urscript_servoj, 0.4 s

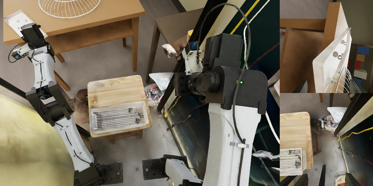R joints -12 76 98 -83 -7 -12, 273 -189 307, 49 2 -87, 2 -100 -1, 50. L joints 21 151 138 -12 -20 -98, 646 460 145, 67 62 -40, 31 26 91, 56. Camera 62 -5 732, 40 -8 -91, -9 -99 4
servoj([-0.2173, 1.3218, 1.7023, -1.4550, -0.1246, -0.2025]) # right
rq_move(117) # right
servoj([0.3661, 2.6423, 2.4097, -0.2111, -0.3498, -1.7172]) # left
rq_move(100) # left

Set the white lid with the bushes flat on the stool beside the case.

rq_move(118) # right
servoj([0.3771, 2.7212, 2.5125, -0.2365, -0.3248, -1.7134]) # left
rq_move(101) # left
